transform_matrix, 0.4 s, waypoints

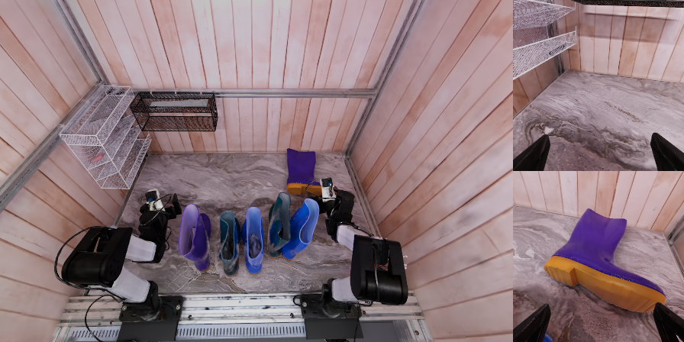R 390 -329 130, 91 10 -41, 16 -98 12, 94. L 369 329 133, 97 17 -15, 18 -98 4, 94. Camera -125 -46 900, 64 -1 -77, -1 -100 0
right matrix: 0.388 0.160 0.908 0.390 0.173 -0.980 0.098 -0.329 0.905 0.119 -0.408 0.130; gripper: 0.094
left matrix: 0.142 0.181 0.973 0.369 0.064 -0.983 0.174 0.329 0.988 0.037 -0.151 0.133; gripper: 0.094

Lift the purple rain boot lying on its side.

right matrix: 0.592 0.406 0.696 0.395 0.413 -0.894 0.171 -0.334 0.692 0.187 -0.697 0.135
